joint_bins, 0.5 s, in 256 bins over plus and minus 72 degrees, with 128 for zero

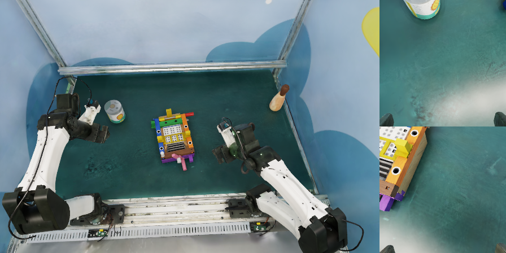R joints 24 45 31 -35 -3 -4, 219 -199 132, 57 31 -76, 48 -88 0, 90. L joints 4 69 62 -60 8 18, 272 301 188, 41 -11 -91, -26 -97 0, 90. Camera -196 -40 946, 54 -3 -84, -5 -100 0

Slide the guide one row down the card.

128 128 128 128 128 128 254 128 128 128 128 128 128 254
